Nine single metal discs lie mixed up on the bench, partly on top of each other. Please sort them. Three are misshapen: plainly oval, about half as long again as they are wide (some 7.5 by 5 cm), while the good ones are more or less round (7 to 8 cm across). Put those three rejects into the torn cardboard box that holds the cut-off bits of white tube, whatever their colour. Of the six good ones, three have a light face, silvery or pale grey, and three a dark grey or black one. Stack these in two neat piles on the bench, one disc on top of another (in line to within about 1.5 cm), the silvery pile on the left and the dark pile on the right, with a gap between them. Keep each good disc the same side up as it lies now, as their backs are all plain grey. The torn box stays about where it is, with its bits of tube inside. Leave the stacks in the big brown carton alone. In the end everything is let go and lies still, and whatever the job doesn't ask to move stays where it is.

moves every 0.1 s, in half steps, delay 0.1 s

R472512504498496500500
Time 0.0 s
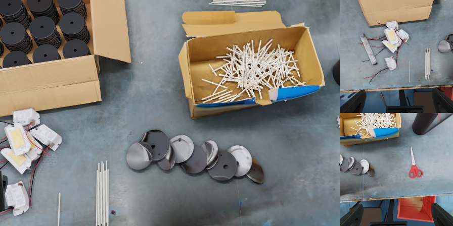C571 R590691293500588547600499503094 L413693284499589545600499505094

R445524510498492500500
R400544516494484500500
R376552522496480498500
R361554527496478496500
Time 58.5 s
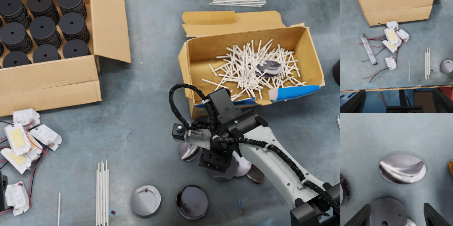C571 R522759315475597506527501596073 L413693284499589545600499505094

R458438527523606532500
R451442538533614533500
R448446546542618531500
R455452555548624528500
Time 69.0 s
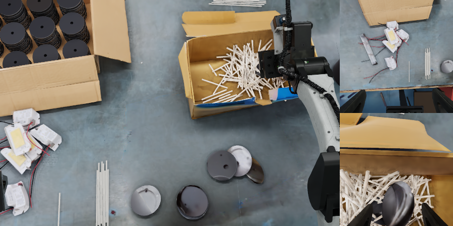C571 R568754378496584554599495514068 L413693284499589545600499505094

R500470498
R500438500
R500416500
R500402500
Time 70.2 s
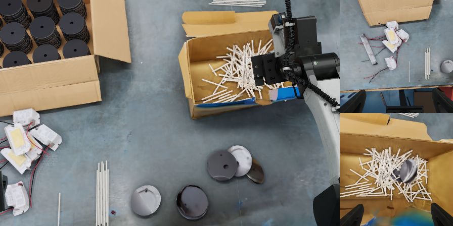C571 R559729360493588547597496522093 L413693284499589545600499505094

R424482331459462481500
R430486328456460476500
R434482324456458472500
R437482318456456468500
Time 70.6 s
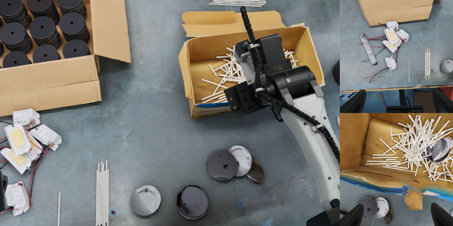C571 R544729339492595530591495541093 L413693284499589545600499505094

R448506325459458467500
R459532334461458465500
R486574374465462463500
R507598416471466465500
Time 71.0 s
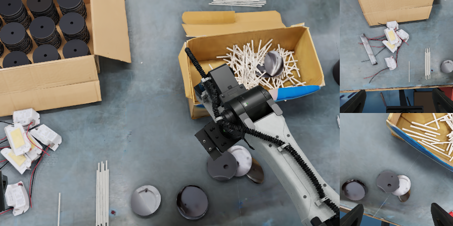C571 R530734316500599510579494561093 L413693284499589545600499505094

R518600457478472470500
R517604483484474475500
R512598495488480479500
R513588493489482483500
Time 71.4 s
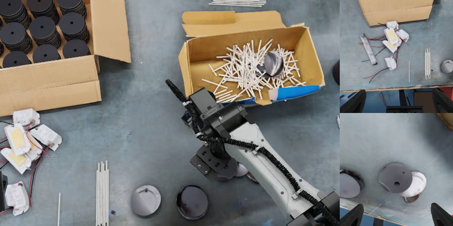C571 R530750309511599500570492571093 L413693284499589545600499505094

R509562493493486487500
R507542493497490492500
R507524491497492492500
R507516487495494492500
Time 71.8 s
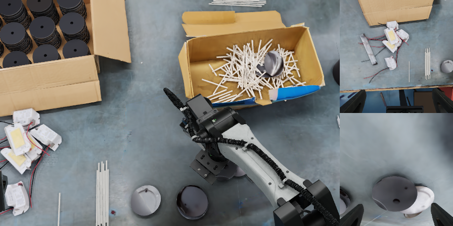C571 R531760310514599500567491574093 L413693284499589545600499505094

R509510485493494491500
R509508483493494489500
R512508481491494489500
R512508479491494489500
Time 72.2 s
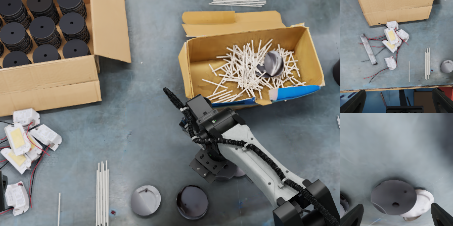C571 R531760311513599501567490574093 L413693284499589545600499505094

R512508479491494491500
R510504481491496491500
R511502483493498493500
R509500487494498496500
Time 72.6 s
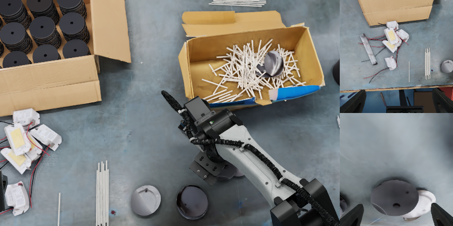C571 R531762309516599500565490576093 L413693284499589545600499505094

R505498492
R502498496
hold
hold
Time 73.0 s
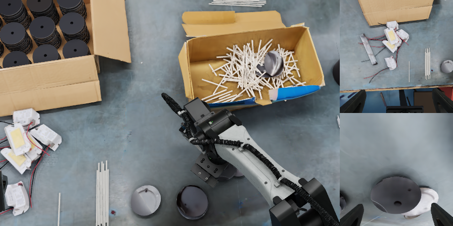C571 R532762308517598498564490576093 L413693284499589545600499505094

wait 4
R498506502500502500500
R498516502498502498500
R500520500
R500526500
R500524502
R500522506
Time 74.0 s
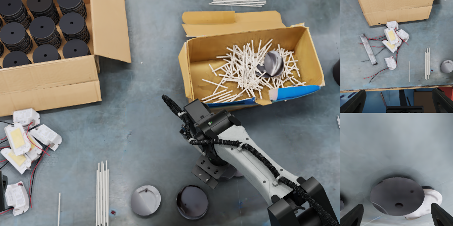C571 R533763307519598496564491576093 L413693284499589545600499505094

R495518508
R495514512
R493512513
R493512513
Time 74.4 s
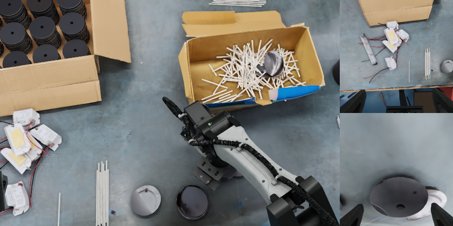C571 R533764306520598495564492577093 L413693284499589545600499505094

R493512513
R493510511
R495506510
R498502506
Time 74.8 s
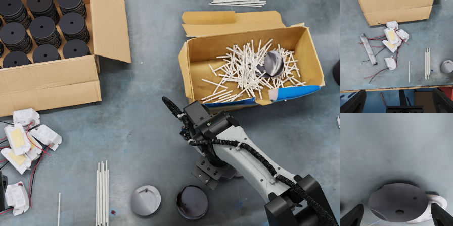C571 R533766307519598495564491577093 L413693284499589545600499505094

hold
hold
hold
hold
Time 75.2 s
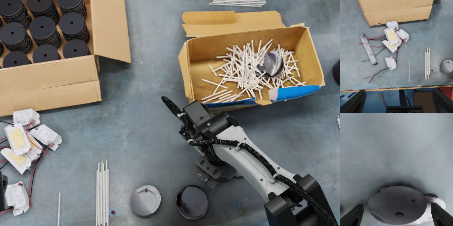C571 R532766308519598497564491576093 L413693284499589545600499505094

R500498500500500500460
R500498500500500500460
R502498500500500500460
R500498500500500500460
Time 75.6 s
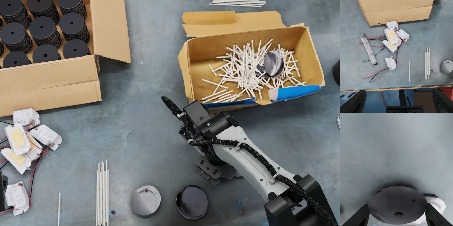C571 R532766308519598497564491576076 L413693284499589545600499505094

R500500500500500500460
R500478500
R502458500
R502440500
R500426500
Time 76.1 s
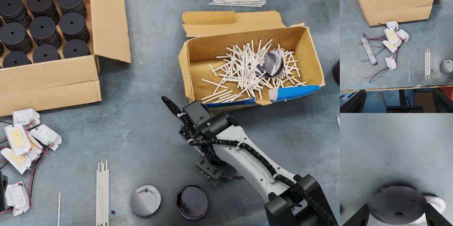C571 R532765308519598496564491576076 L413693284499589545600499505094

R482424474502500506490
R464426447501498510490
R435434412503496518490
R415442389504494526490
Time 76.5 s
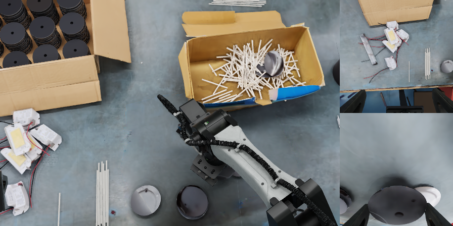C571 R529760305518598497563490577076 L413693284499589545600499505094

R413464391504496530490
R413484411505498533490
R430506446506504531490
R444518471506504527490
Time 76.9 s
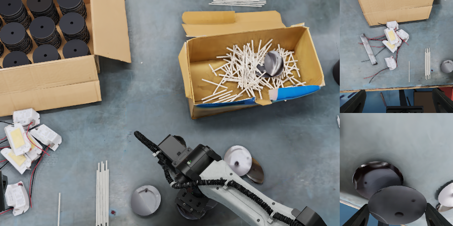C571 R519759287513599497559495581076 L413693284499589545600499505094

R460514493506506525490
R468506503506504523490
R472496504505502518490
R472496504505502516490
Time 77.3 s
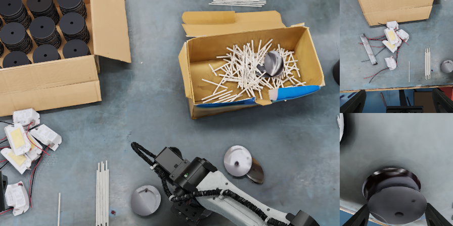C571 R517763284509600498560496580076 L413693284499589545600499505094

R472496504503502516490
R474494504503502516490
R472494504503500516490
R472496504503500516490
R474496504503500516490
